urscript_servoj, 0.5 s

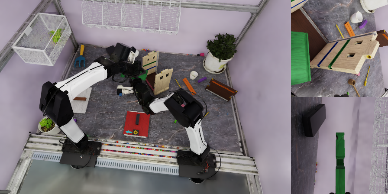R joints 51 121 60 54 22 -89, 402 87 137, 88 47 -10, 7 8 99, 7. L joints -30 95 82 -30 21 -39, 370 16 229, 39 -66 -64, -16 -73 66, 0. Camera -160 -30 888, 50 3 -87, 10 -100 2
servoj([0.8920, 2.1140, 1.0507, 0.9416, 0.3757, -1.5477]) # right
rq_move(234) # right
servoj([-0.5275, 1.6578, 1.4230, -0.5230, 0.3749, -0.6867]) # left
rq_move(255) # left

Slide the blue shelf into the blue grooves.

servoj([0.9771, 2.2734, 1.2744, 0.8810, 0.9229, -1.5078]) # right
rq_move(255) # right
servoj([-0.6513, 1.8234, 1.6994, -0.7212, 0.1369, -1.1698]) # left
